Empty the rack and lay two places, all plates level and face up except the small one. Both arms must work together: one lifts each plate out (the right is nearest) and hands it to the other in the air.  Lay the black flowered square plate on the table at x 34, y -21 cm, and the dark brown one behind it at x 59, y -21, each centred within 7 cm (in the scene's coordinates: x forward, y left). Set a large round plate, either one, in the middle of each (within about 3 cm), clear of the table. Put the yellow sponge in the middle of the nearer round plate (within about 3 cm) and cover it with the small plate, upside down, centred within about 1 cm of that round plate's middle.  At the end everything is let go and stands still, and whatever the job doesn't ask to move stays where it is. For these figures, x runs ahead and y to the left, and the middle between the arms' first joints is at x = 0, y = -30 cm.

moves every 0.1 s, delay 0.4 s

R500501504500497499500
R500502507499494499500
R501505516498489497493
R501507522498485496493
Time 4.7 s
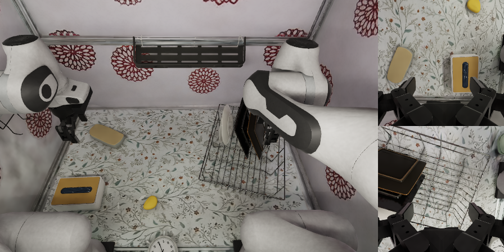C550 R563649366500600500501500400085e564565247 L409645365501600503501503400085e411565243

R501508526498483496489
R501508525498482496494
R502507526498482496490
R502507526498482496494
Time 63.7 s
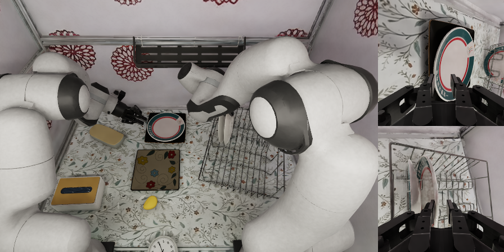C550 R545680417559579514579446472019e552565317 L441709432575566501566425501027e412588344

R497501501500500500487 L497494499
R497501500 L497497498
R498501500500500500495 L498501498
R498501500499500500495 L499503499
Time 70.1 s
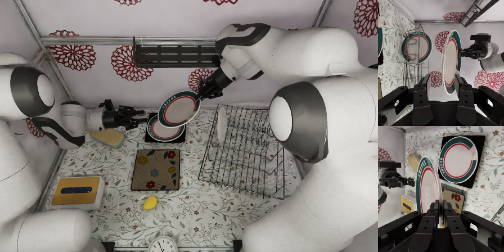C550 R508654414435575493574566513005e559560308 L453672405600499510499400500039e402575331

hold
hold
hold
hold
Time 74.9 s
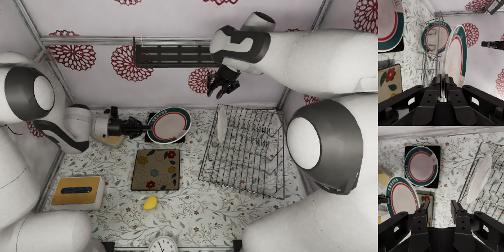C550 R525648413469595507595531505032e562557295 L458682395598519507519402501005e406570325

R503519505503507482500 L491516481500502508496
R500523508502507481500 L490516481500501508496
R497524510502507481500 L489516481500501508496
R497522510502506481500 L490515481500502508496
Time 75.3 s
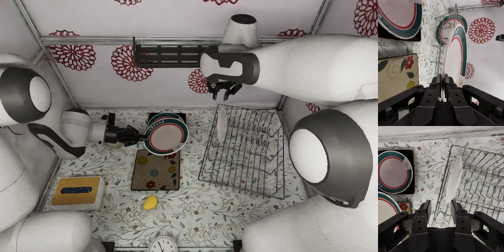C550 R531651413496599514600504496032e561557293 L454689388595530505530405502005e406568322

R498520509502506482500 L491515482499502508496
R497519507502506484500 L491514485499501507496
R498513506502504489500 L494508489500501505496
R498509505501503491500 L495506491501501504496
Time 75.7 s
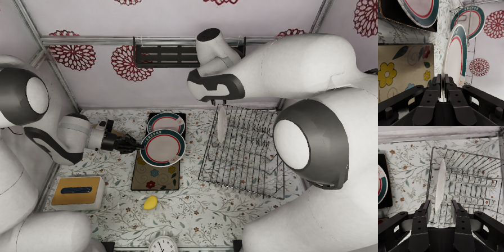C550 R531661415525596516596477486032e557559301 L450697381591541504541409502005e407567320

R500507504501503492500 L496506491500501504496
R497510504501503492500 L496507490500501504496
R497510503501502494500 L496505493500501503496
R499506503500502495500 L496503495
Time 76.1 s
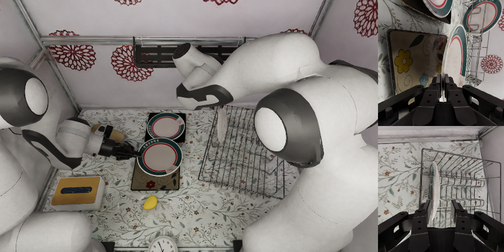C550 R531668417545588516588459478032e552562311 L447702376587549502549413502005e407566319

R499505503500501495500 L496503494500500502496
R498506503501501494500 L496504493500501503496
R497508502501502494500 L497504493500501503496
R498504502500501497500 L499501496
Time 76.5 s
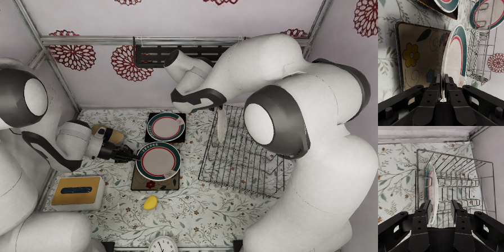C550 R530671418554583514583450474032e549565316 L445705373585553501553415501005e407566318

R499501502 L499500498
hold
hold
hold
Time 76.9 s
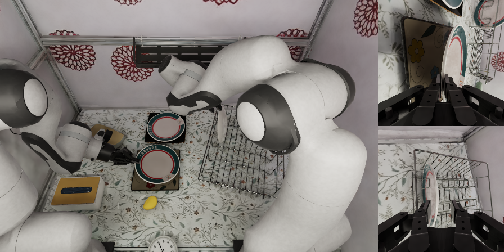C550 R530674419561578514578444472032e547567320 L444707371583555501555417501005e408566318

hold
hold
hold
hold
hold
